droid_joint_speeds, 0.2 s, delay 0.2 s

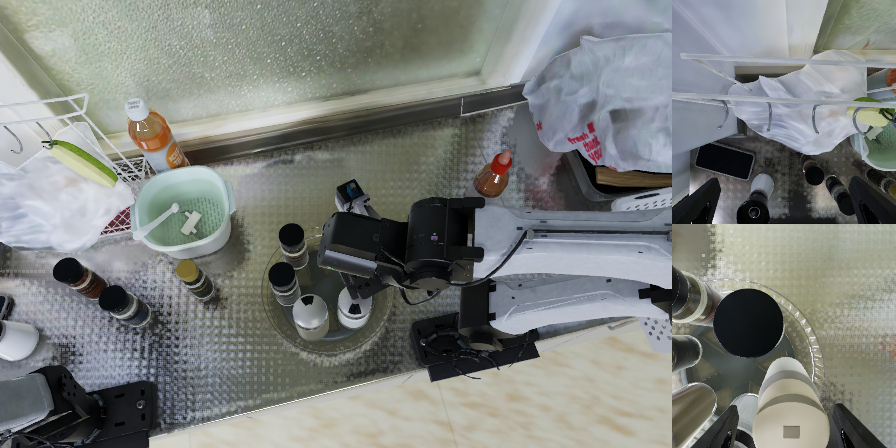R joints 69 57 43 -60 20 50, 123 -154 113, 41 11 -91, 28 -96 1, 69. L joints 14 78 97 -83 6 12, 280 361 299, 46 1 -89, 0 -100 -1, 94. Camera -107 -55 742, 43 -9 -90, -21 -98 0

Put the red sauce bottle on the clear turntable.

[-0.53, -0.19, 0.66, -0.67, -0.20, -0.72, 0.26, 0.00, 0.00, 0.00, 0.00, 0.00, 0.00, 0.00]
